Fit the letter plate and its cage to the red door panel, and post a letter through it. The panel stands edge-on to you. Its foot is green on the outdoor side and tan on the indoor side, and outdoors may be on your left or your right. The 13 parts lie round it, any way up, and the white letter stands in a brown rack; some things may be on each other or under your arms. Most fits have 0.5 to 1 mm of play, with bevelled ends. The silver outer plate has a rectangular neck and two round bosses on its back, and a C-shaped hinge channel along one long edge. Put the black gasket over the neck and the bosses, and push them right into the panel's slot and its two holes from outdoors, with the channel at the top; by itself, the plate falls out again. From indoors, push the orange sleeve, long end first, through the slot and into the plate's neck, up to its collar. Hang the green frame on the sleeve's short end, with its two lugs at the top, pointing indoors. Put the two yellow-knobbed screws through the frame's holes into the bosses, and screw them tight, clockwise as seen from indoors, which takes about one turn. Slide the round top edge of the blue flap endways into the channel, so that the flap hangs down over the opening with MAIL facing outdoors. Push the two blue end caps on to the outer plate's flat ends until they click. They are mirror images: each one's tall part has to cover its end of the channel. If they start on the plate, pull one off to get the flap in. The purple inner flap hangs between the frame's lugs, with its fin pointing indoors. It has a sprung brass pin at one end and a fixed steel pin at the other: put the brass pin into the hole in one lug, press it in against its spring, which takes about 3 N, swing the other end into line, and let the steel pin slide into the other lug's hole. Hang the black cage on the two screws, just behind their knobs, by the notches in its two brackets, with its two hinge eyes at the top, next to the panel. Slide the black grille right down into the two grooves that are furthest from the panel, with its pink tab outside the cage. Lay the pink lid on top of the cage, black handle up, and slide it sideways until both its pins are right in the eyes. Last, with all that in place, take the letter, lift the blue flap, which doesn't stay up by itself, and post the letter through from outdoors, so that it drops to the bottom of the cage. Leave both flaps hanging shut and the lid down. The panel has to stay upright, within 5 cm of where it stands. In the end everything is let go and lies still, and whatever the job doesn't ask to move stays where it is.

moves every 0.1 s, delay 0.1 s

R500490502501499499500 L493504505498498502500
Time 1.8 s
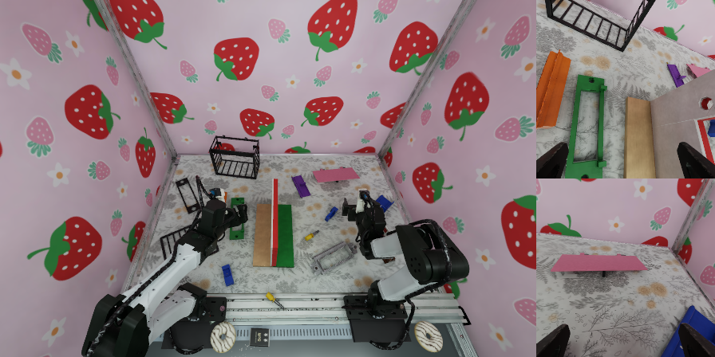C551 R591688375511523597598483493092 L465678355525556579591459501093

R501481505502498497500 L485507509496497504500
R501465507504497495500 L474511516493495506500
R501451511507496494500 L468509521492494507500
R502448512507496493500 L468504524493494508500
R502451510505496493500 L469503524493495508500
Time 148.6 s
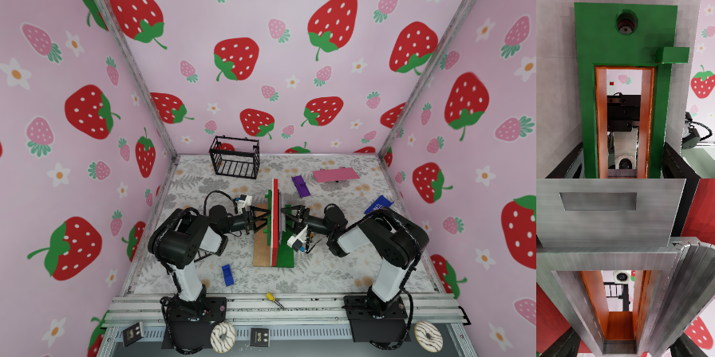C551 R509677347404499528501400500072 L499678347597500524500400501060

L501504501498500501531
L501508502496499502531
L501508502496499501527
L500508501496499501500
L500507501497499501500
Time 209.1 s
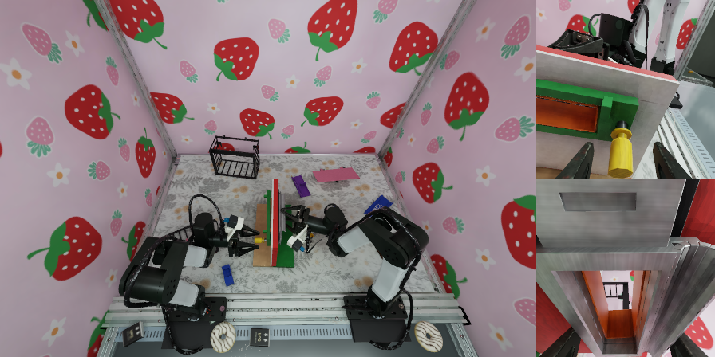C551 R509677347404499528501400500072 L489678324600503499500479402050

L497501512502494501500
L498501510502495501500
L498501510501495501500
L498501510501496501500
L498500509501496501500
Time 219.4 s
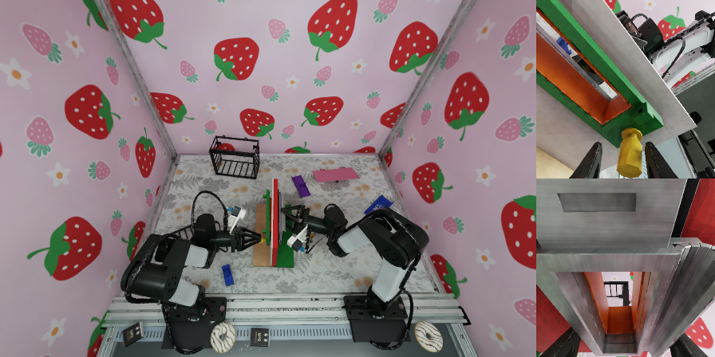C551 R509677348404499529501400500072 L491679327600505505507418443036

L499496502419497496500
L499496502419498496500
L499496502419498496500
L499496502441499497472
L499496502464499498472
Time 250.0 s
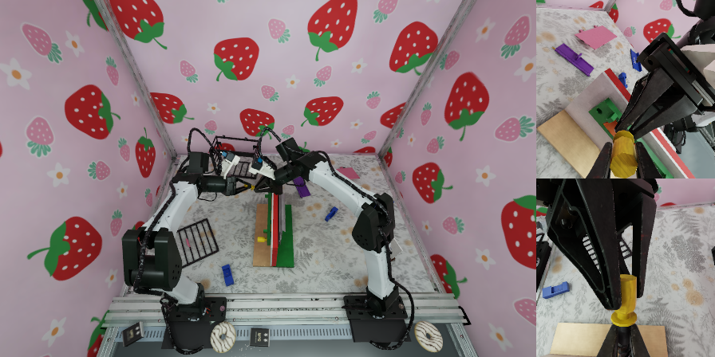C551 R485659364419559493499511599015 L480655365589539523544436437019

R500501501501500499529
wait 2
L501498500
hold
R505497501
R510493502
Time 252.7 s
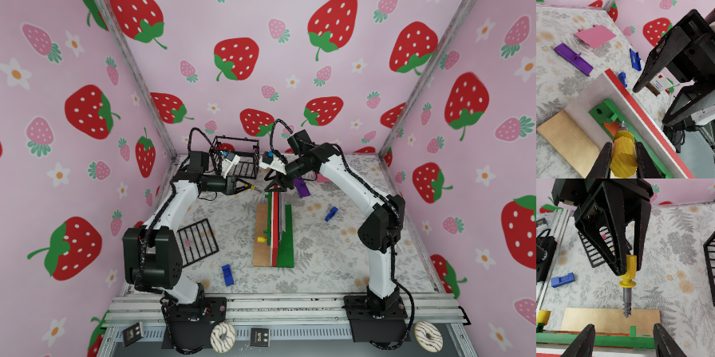C551 R494652364420560493499510600049 L481655365589539523544436437019

hold
R501498501
R501498501
hold
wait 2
R504497505500502499500 L500492503
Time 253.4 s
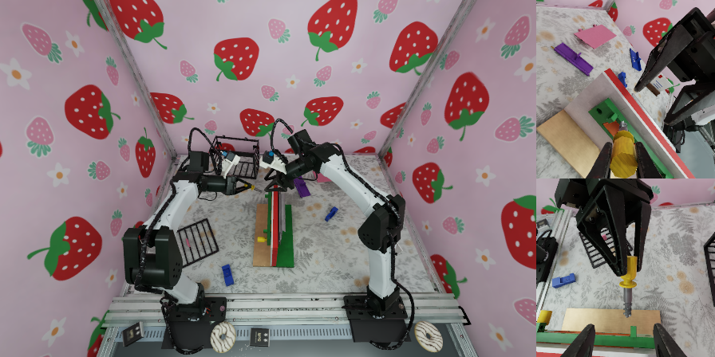C551 R494652364420560493499510599049 L481655365589539523544436437019

R507494510500505497500 L500483506
R513492516500508494500 L500468509499499499490
R519497520499512490500 L500457513
R521507521497513487500 L500460513496498499490
R525520521494515484500 L499465510490497498490
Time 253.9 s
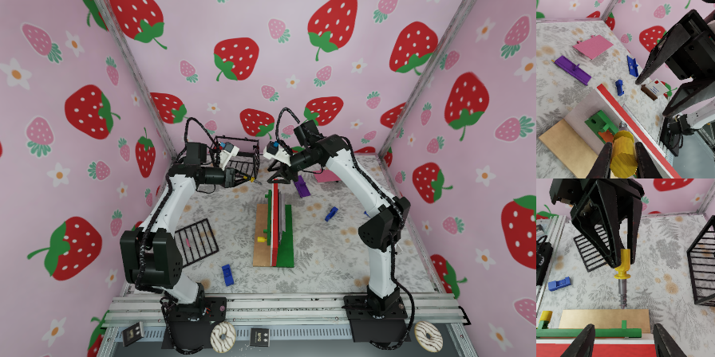C551 R498642368419559500504504600049 L481643368589537525544438435019

R527526521493516482500 L499468507484496497490
R528528520493516482500 L498469506483495496490
R534530521492518480540 L498474506479493494490
R540533521492520479540 L497482506475492492490
R544538521491521477523 L497493509473491491490
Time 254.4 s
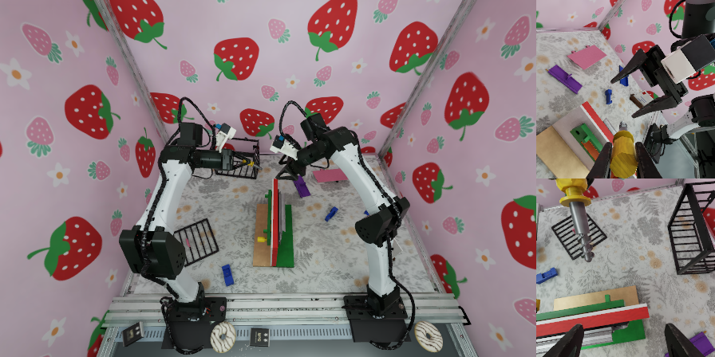C551 R507643374430570511520505598078 L481628370590535525543430444019

R546543520490521476500 L496500512472490491490
R534537515492516481500 L495504511478492493490
R534540513491515481500 L494506513480492493490
R536542511491515480500 L493509515481492493490
R532541510491514482500 L494510515484493493490
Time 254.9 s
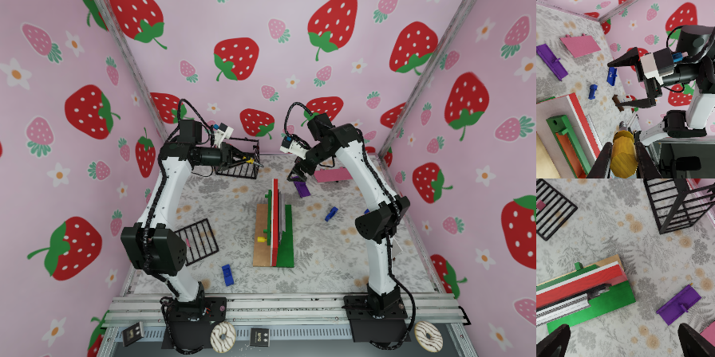C551 R520650379447583517539506592091 L481626371591533524539414468019

R535546509490514481500 L494518517483493493490
R537550508489514480500 L494523519481492493490
R534547506489512481500 L494520518484493494490
R536548505489512481500 L493523518484493493490
R538551502488512480500 L493526518483493493490
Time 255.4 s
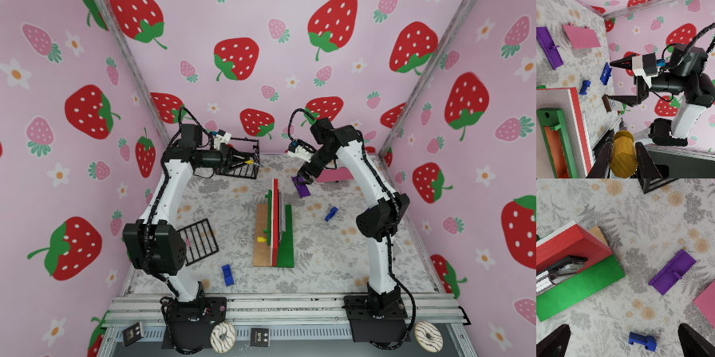C551 R531660382463591517551505586091 L480631374592530524534406489019

R536549500488511481500 L493526517484493493490
R537549498488511480500 L493527516485493493490
R538549497488510480500 L493530516484493493490
R536548495488509480500 L493529514485493493490
R538549492487509480500 L493531513485493493490
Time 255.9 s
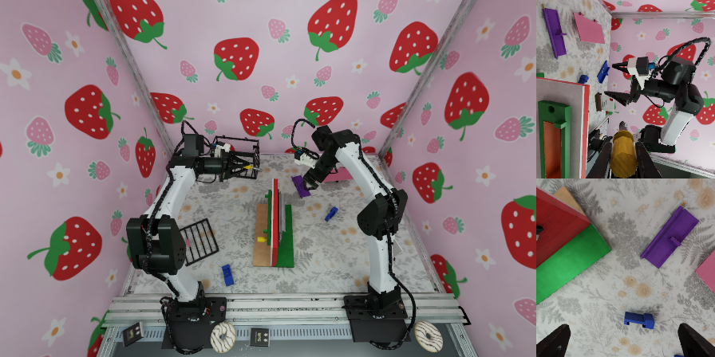C551 R542671382480597510560504580091 L479641376593528525526404511019

R539550489486509479500 L493535512485493493490
R537548488486508480500 L492533511486494493490
R538548486486507480500 L492535508486494493490
R539548483485507479500 L492538506485494493490
R538545482485506480500 L493539505486494493490
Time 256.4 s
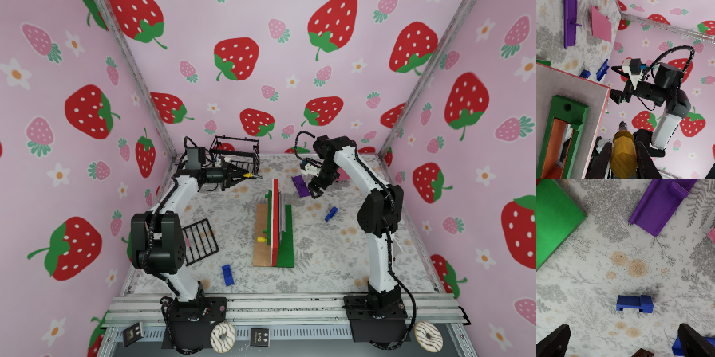C551 R552684379496600499567503574091 L478654376593525525516406531019

R536543482486505480500 L493541502486494493490
R535542480486504481500 L493542499486494493490
R533540479487504482500 L493541498486495494490
R527532484490503485500 L494528502490496495490
R521529488493502488500 L497523502493496496490
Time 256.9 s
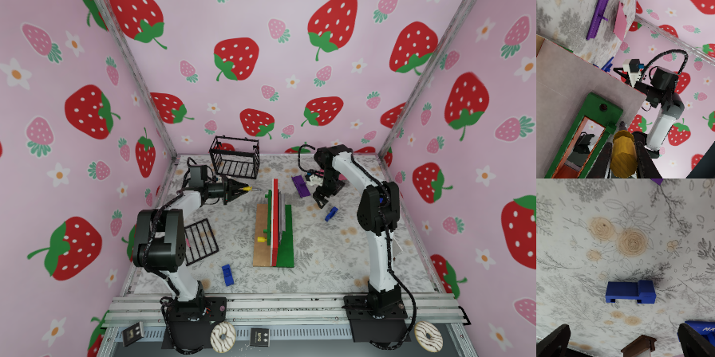C551 R561695374511599486571502571091 L478670373594522526507413549019

R517526491494501490500 L499520500494496497490
R515526490495501491500 L500522497494497497490
R515523491495501492500 L501519498494497497490
R514521490495501492500 L501515501496497498490
R513516492495501492500 L503512503497498499490
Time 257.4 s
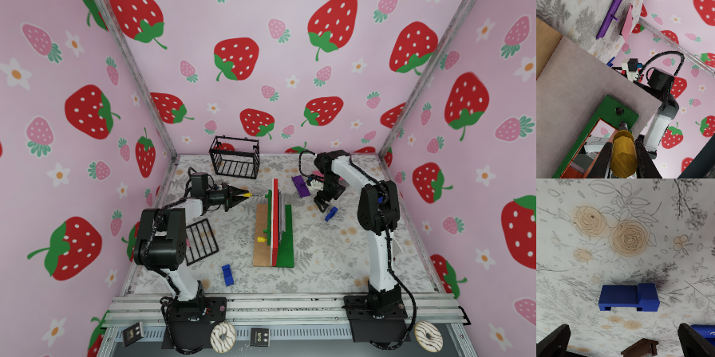C551 R563700373513598484572502570091 L478676370594520527502417555019

R512514492495500492500 L505509505
R512513491495500493500 L508508505
R511513491495500493500 L508509505497498500490
R512513490495500493500 L507511505497497501490
R512512490494500492500 L505511507497496501490
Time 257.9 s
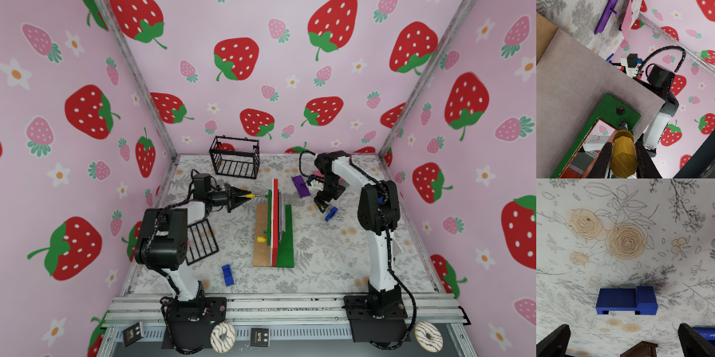C551 R564701373513598485572501570091 L481676369595518526501417555019

R512511489494500492500 L502511508497496502490
R512511490494500492500 L499511508497496502490
R512511490494500492500 L498512508498496502490
R512511490494500492500 L497512508498496502490
R512511490494500492500 L497512508498496502490
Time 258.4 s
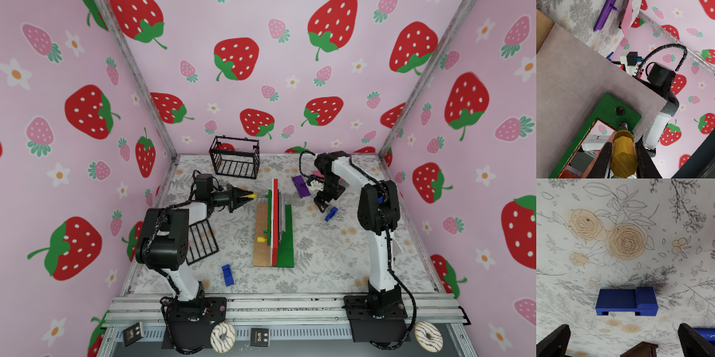C551 R564702373513598485572501570091 L482676369595518525500417556019

R512511490494500493500 L497512508497496502490
R510510489494501493500 L497513508497496502490
R508508490495501495500 L497513508497496502490
R506505491496501496500 L497513508497496503490
R505505491496500497500 L497512507497496503490
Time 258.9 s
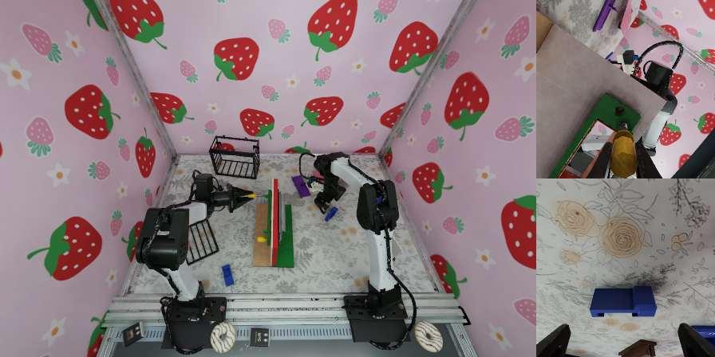C551 R565703373517597484572499569091 L482676369595517526500417556019

R505504492496500497500 L497512507497496503490
R505504492496500497500 L497512507497496502490
R505504492496500497500 L498512507497496502490
R505504492496500497500 L498512507497496502490
R505504492496500497500 L497512507498497502490
R505504492496500497500 L497512507498497503490
R504504492496500497500 L498512507498497503490
R504504493497500498500 L498512507498497503490
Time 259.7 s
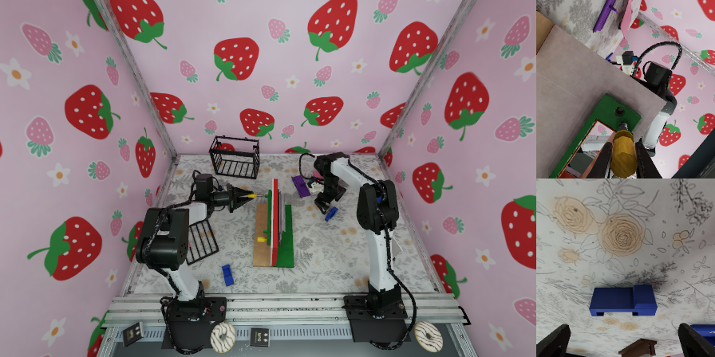C551 R566703372517597483572499570091 L482676369595518526500417556019

R503504495498500498500 L498511507498497502490
R502503496 L498511507498497502490
R501501498 L498511507498497502490
L497511507498496502490
L497511507497496502490
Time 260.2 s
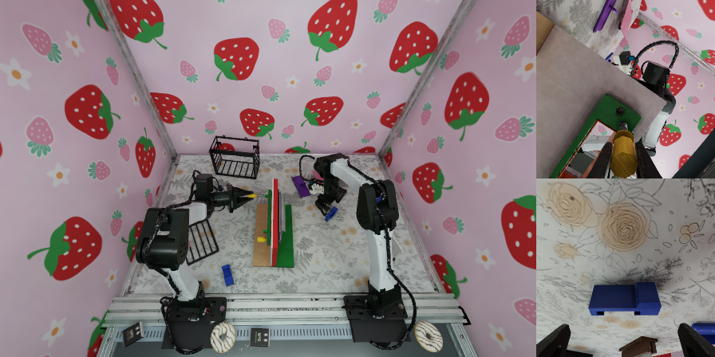C551 R566704371519596481572500570091 L482676369595518526500417556019

L498510507498497502490
L498508506498497502490
L498508506498497502490
L498507505498497502490
L498507505499498502490
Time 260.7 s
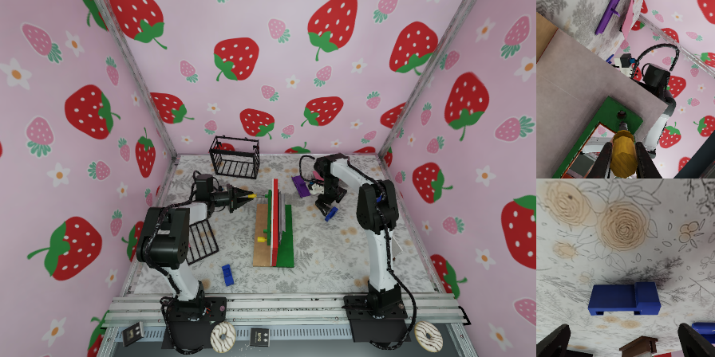C551 R567704371519596481572499569091 L482677370595518527500417556019

L498507505499498502490
L498507505499498502490
L498507505498498502490
L498507505498498502490
L498507505498498502490
L498506505499498502490
L498506506
L498505505
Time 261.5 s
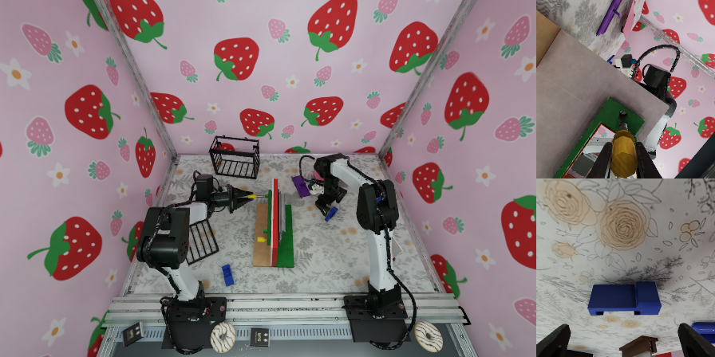C551 R567704371520596481572499569091 L482678369595519527500418557019

L498504505
L498503505
L499503505
L499503505
L499503505
L499503505
L499503505
L499502504
L499500504
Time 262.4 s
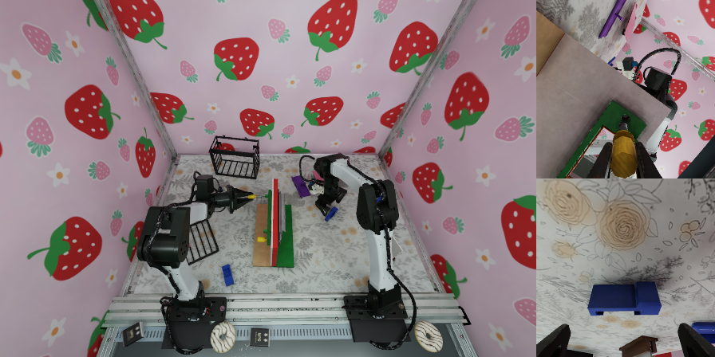C551 R567704371520596481572499569091 L482679370594520527501418558019

L499498503
L500498503
L499498502
L500498502
L500498502
L500498502
L500498502
L500498502
L499499501
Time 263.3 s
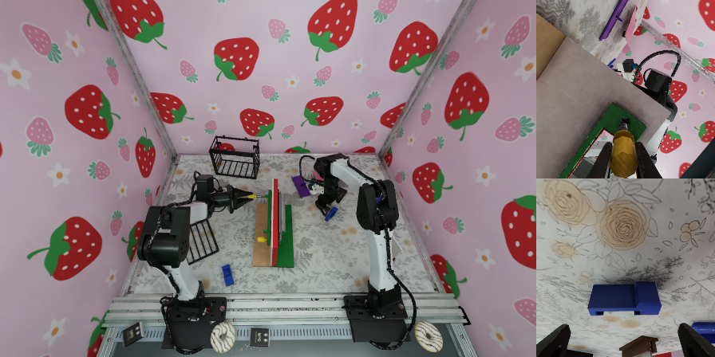C551 R567704371520596481572499569091 L482679371594521528501418558019

L499499501
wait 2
L501500500
L503500500
L504499500500500499490
L505499500
L504498500
L502499500
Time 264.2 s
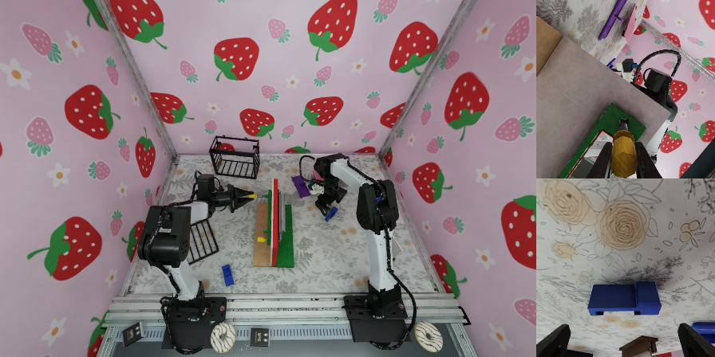C551 R567704371520596481572499569091 L483679371594520528501418558019

hold
hold
hold
L502500499
L504500499
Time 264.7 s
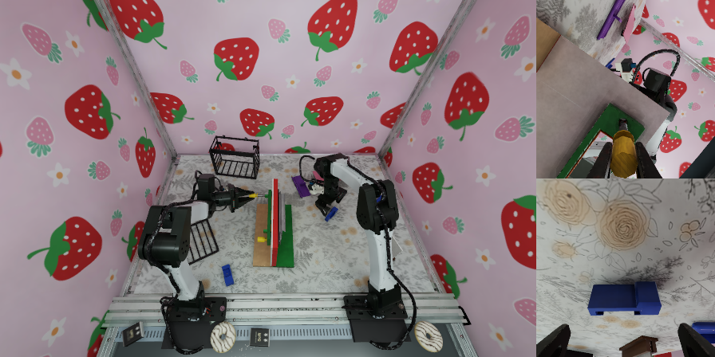C551 R567704371520596481572499569091 L483678371594520528500418557019

L504501498
L502502498
L500503498
L500503498
L500503498
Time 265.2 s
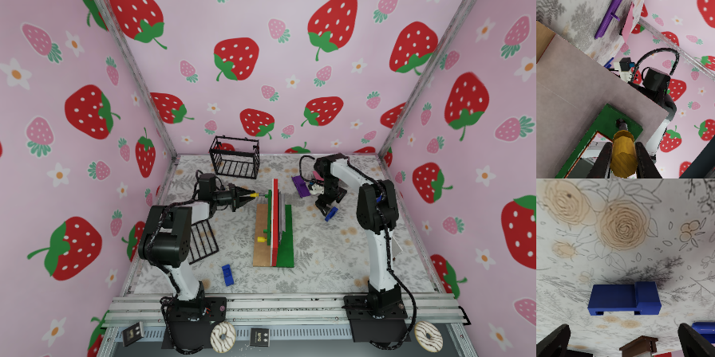C551 R567704371520596481572499569091 L484678371594520528500418557019

L500503498
L500503498
L500503498
L500503498
L500503498
L500502498
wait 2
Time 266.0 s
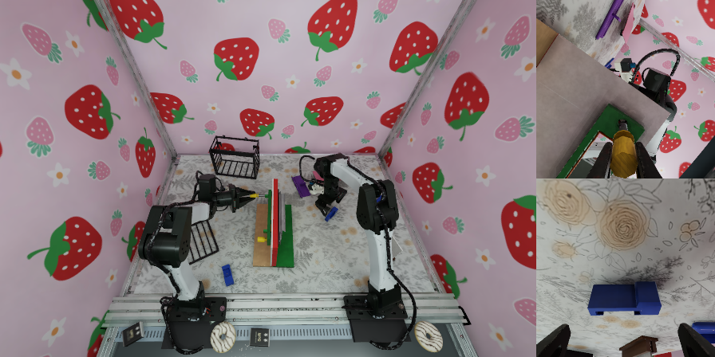C551 R567704371520596481572499569091 L484678371594520528500418557019

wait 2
L501500499
L502500499
L503500500
L503499500
L503499500
L504500500
L506500500
